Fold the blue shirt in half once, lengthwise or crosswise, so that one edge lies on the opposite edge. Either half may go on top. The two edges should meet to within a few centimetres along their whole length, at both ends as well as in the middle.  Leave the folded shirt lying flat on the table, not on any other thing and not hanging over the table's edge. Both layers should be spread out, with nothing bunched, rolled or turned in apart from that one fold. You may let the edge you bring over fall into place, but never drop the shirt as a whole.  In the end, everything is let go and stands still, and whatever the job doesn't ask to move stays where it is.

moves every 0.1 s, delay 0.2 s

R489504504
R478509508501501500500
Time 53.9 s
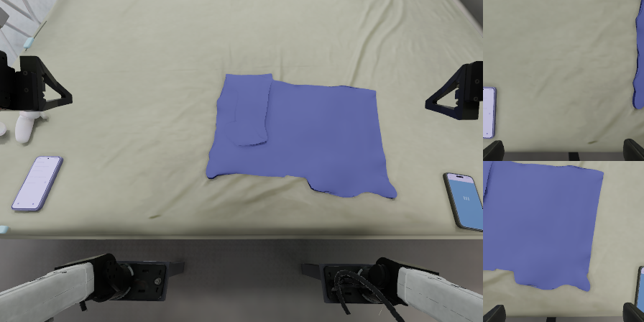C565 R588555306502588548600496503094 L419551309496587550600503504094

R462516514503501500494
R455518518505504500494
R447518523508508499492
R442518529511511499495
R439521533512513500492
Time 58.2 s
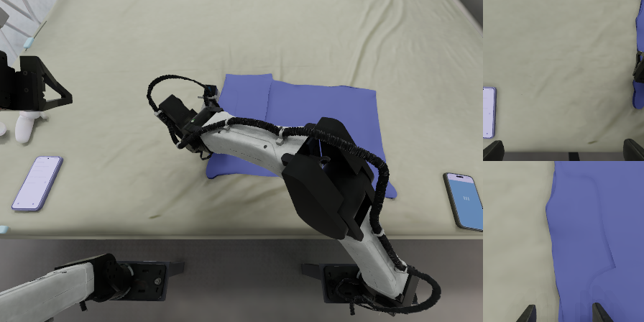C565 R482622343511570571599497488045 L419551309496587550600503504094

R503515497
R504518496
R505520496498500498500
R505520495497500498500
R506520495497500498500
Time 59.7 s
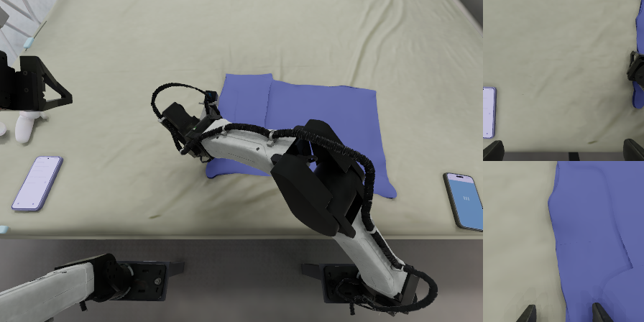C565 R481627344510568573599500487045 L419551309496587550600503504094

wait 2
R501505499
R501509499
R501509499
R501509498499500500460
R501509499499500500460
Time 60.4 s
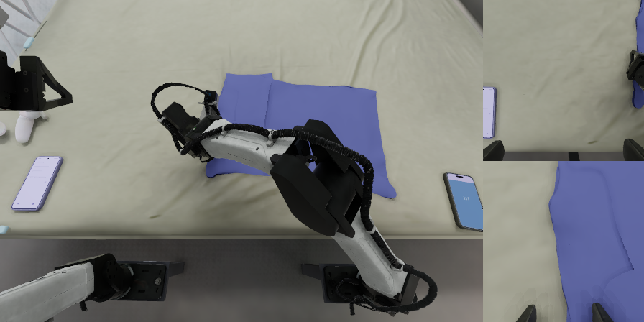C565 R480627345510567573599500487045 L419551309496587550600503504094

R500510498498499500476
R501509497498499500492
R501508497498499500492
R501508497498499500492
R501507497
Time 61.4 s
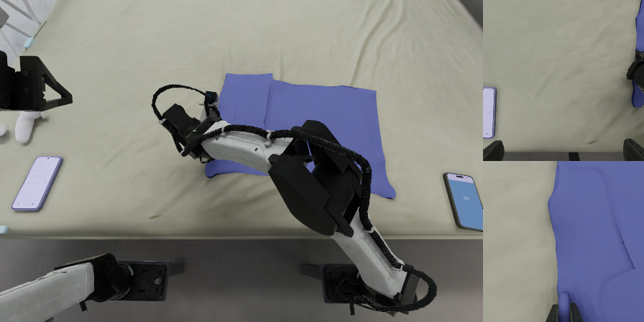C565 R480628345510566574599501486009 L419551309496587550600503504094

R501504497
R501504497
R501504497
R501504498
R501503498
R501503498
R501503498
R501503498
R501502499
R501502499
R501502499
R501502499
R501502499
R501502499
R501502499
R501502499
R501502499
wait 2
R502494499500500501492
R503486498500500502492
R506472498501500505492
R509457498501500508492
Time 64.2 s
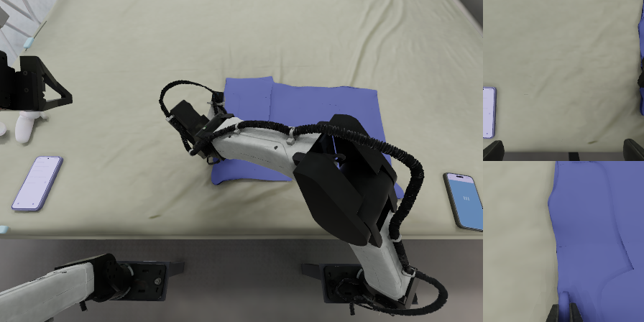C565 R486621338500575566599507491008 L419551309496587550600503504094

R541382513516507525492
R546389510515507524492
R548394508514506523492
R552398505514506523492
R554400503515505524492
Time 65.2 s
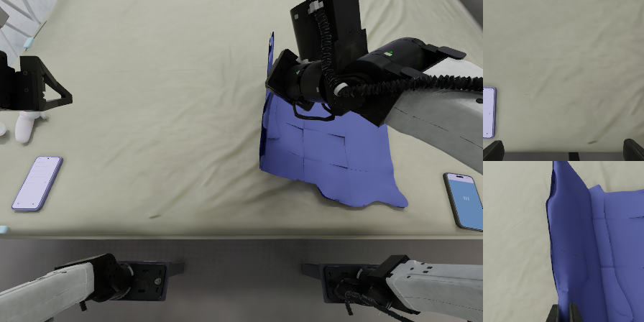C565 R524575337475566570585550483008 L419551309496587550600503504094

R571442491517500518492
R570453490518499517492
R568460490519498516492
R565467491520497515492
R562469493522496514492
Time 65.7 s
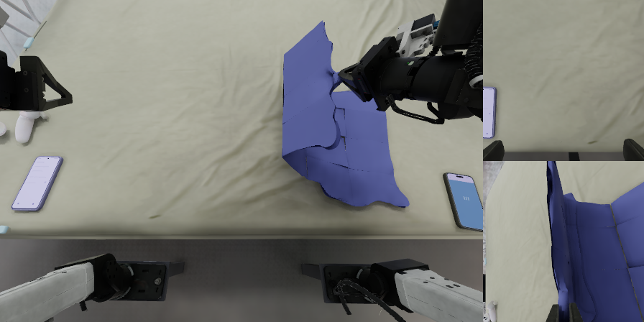C565 R559570333464559572566570475008 L419551309496587550600503504094

R559476494524496512492
R557481495525496510492
R554492497524496508492
R554501500523496506492
R552511502522496504492
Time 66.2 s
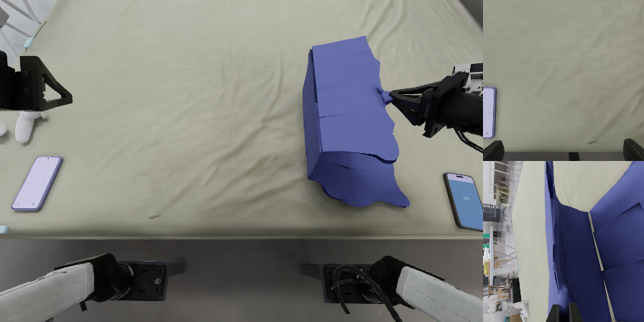C565 R586579327453544576542587475008 L419551309496587550600503504094

R552516502522497502492
R547520503522498500492
R543522504521499498492
R536520506520499495492
R533517507519499492492
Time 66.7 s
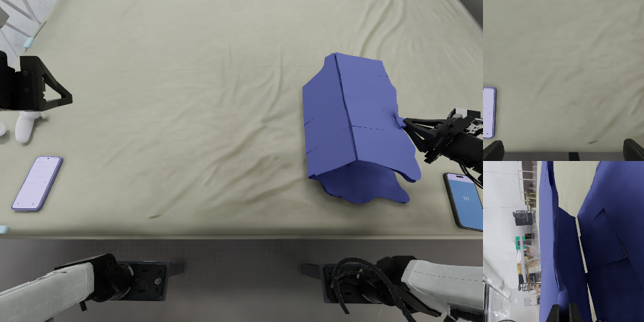C565 R602598324446529579520596479008 L419551309496587550600503504094

R529510508518499488492
R526507508516499486492
R522501508515500485492
R520496509513500484492
R519488510513500484492
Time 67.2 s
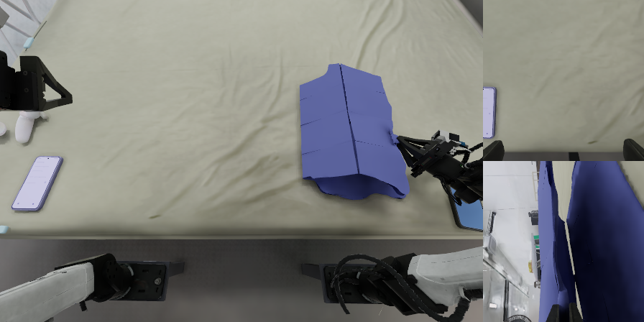C565 R609615323443519580511598485008 L419551309496587550600503504094

R517484510512500485492
R517482510511501486492
R517481510511501486492
R517481510510501486492
R517482510510501487492
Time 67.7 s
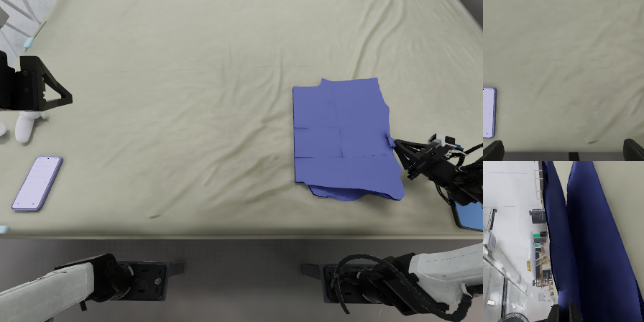C565 R609617323443518580513598487008 L419551309496587550600503504094

R517482510509501487492
R514485508508501489492
R509489505505501492492
R505492503503501495492
R503494502502501497492
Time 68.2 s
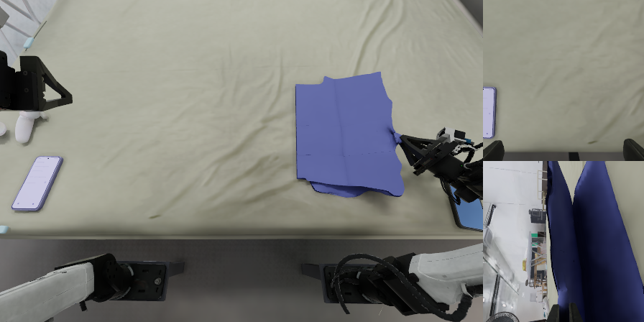C565 R613614325444517581521598494008 L419551309496587550600503504094

R503495501501501497492
R502497501
hold
hold
R501502500
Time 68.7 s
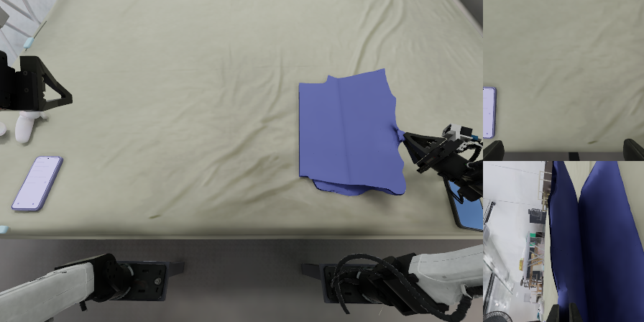C565 R613612326445516582525597497008 L419551309496587550600503504094

hold
hold
R500501500499501501524
R499501500499500501524
R499501499499500501518
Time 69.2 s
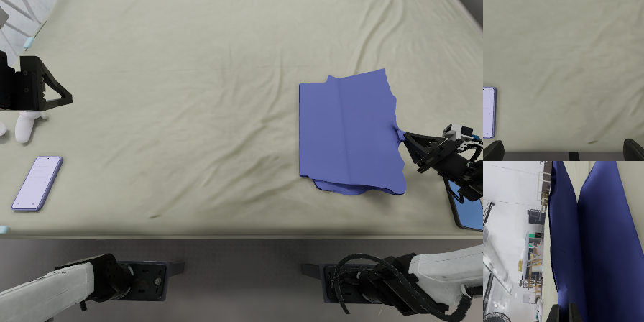C565 R614612326446517582525597497013 L419551309496587550600503504094

hold
hold
R498501499
R504493490499500498505
R510486482498500494505
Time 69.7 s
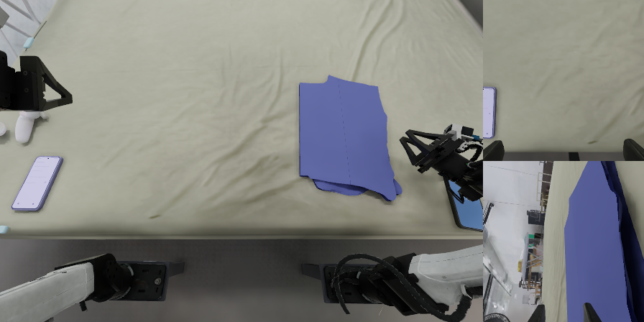C565 R614612326446517582525597496031 L419551309496587550600503504094

R516471473498500489509
R514463467497499486507
R505462465495497488508
R497464467494496491505
R491470472493496495506
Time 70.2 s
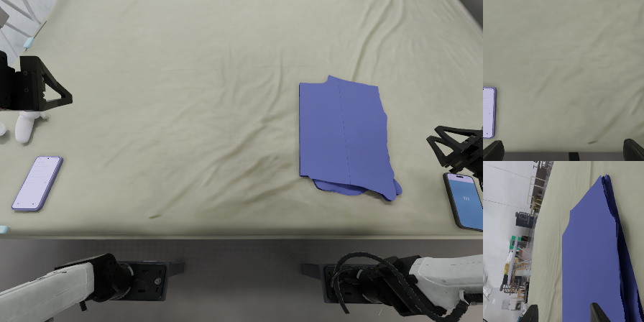C565 R624600320452524584541591497043 L419551309496587550600503504094

R489473477494496498500
R488483484495497501500
R489493490496497503500
R489501494497498504500
R492503497498499504500
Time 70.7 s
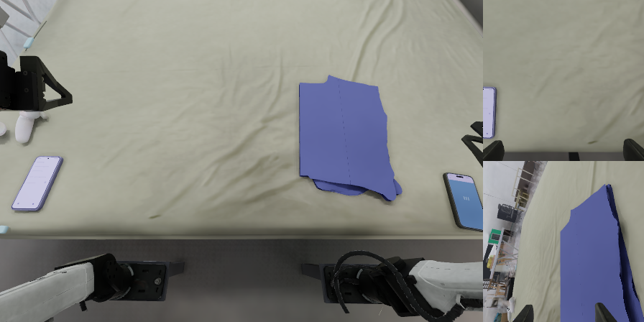C565 R626587313454533582552586494049 L419551309496587550600503504094

R495502498499499503500
R495502498499499503500
R495502499499499503500
R497502499
R498502500
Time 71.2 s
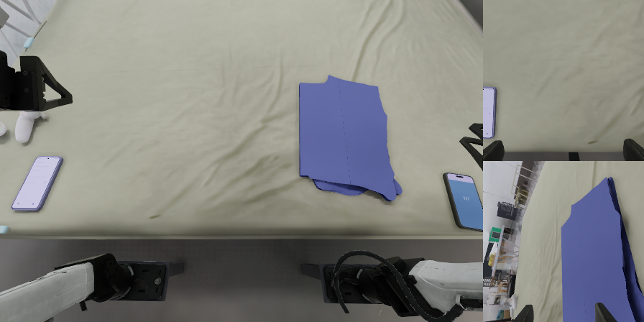C565 R624587311452534581550586493049 L419551309496587550600503504094

R499502501
hold
hold
hold
hold
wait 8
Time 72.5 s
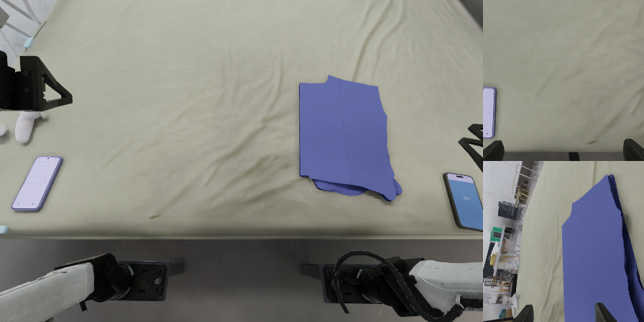C565 R624587311452534581549587493049 L419551309496587550600503504094

hold
hold
hold
hold
hold
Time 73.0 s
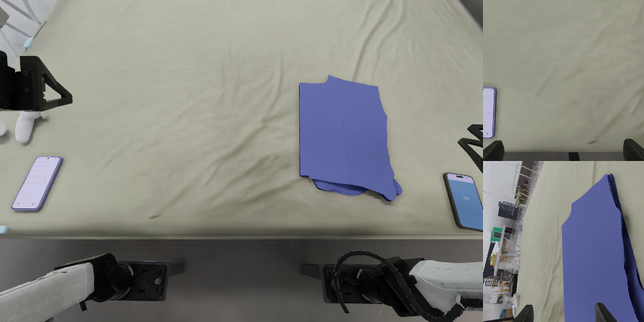C565 R624587311452534581549587493049 L419551309496587550600503504094

done
